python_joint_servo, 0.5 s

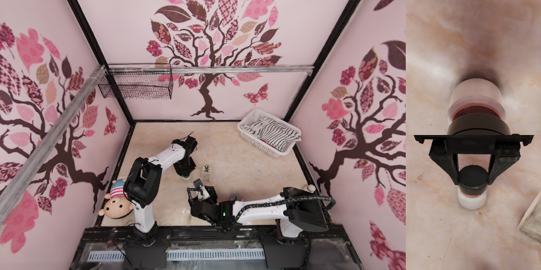R joints 82 96 52 -4 43 36, 170 75 115, 74 39 -54, 47 -88 1, 82. L joints -27 108 77 -60 1 -55, 303 146 60, 0 0 -100, 46 -89 0, 45. Camera -116 58 897, 63 -1 -77, -1 -100 0
right.servo_j([1.429, 1.680, 0.915, -0.061, 0.751, 0.630])
right.gripper.move(0.082)
left.servo_j([-0.477, 1.879, 1.348, -1.040, 0.009, -0.954])
left.gripper.move(0.045)

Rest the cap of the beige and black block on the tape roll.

right.servo_j([1.429, 1.683, 0.915, -0.061, 0.751, 0.630])
right.gripper.move(0.083)
left.servo_j([-0.478, 1.896, 1.350, -1.038, 0.005, -0.955])
left.gripper.move(0.000)
